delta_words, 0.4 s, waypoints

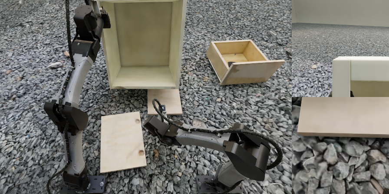R 64 768 353, -2 77 64, 100 0 3, 92. L -204 344 701, 0 -8 100, 100 -1 -1, 13. Camera 828, -2 82 57, 100 2 0

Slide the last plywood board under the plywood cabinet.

R left 2 up 11 away 2 tipaway 2 cw 1 tipleft 1 open 1 L left 1 down 2 away 1 tipaway 0 close 13
